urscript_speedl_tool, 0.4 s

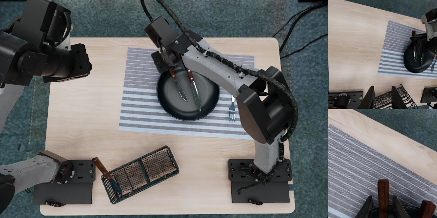R 18 809 332, -13 95 28, 90 0 44, 30. L -184 586 221, 19 94 27, 96 -23 13, 26. Camera 858, 1 98 20, 100 -1 0

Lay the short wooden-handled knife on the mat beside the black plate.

speedl(in_tool([0.002, -0.002, 0.000, 0.00, 0.01, 0.00]), a=5) # right
rq_move(246) # right
speedl(in_tool([0.000, 0.000, 0.000, 0.00, 0.00, 0.00]), a=5) # left
rq_move(181) # left
